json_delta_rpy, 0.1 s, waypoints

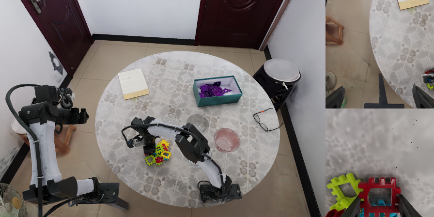R 226 52 22, -15 8 -99, 98 12 -14, 50. L 271 356 319, 47 -1 -88, 3 -100 3, 92. Camera -136 -34 980, 56 0 -83, -2 -100 -2

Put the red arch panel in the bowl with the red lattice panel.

{"right": {"position": {"x": 4.2, "y": -1.3, "z": 43.9}, "rotation": {"roll": 0.1, "pitch": -0.2, "yaw": -0.3}, "grip": 0.41}, "left": {"position": {"x": 0.1, "y": 0.0, "z": 0.3}, "rotation": {"roll": 0.0, "pitch": -0.1, "yaw": 0.0}}}
